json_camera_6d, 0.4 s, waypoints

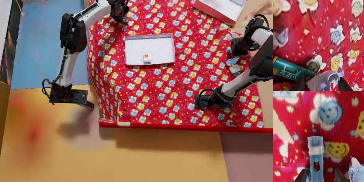R 581 -234 968, 16 11 98, 4 99 -12, 41. L -86 -463 982, 12 -24 96, 63 -73 -26, 45. Camera 917, -1 -22 -98
{"right": {"position": [0.581, -0.234, 0.968], "rotation": [0.986, -0.059, -0.153, 0.040, 0.992, -0.121], "gripper": 0.041}, "left": {"position": [-0.086, -0.463, 0.982], "rotation": [-0.768, -0.637, -0.062, 0.629, -0.733, -0.257], "gripper": 0.045}}

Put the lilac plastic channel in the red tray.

{"right": {"position": [0.575, -0.235, 0.968], "rotation": [0.987, -0.066, -0.148, 0.048, 0.991, -0.122], "gripper": 0.041}, "left": {"position": [-0.083, -0.462, 0.982], "rotation": [-0.764, -0.642, -0.065, 0.634, -0.726, -0.267], "gripper": 0.045}}
